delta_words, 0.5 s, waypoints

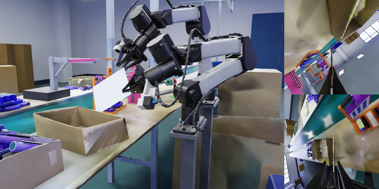R -76 55 889, -63 74 -24, 51 63 59, 26. L -55 130 803, -85 48 23, -51 -62 -60, 1. Camera 258, 0 18 98, 100 0 0

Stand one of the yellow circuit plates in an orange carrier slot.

R right 1 down 6 away 1 tipaway 1 close 8 L tipaway 0 close 1
